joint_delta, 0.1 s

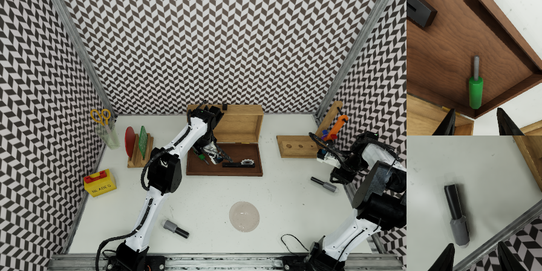R joints -32 103 75 -53 -7 -81, 317 -475 74, 17 2 -99, 76 -64 11, 50. L joints -30 145 141 -81 -8 112, 450 76 73, 12 9 -99, -63 78 -1, 50. Camera -119 57 879, 63 1 -77, 0 -100 -2

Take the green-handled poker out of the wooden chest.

R518524514444559453501 L500500500500500500501
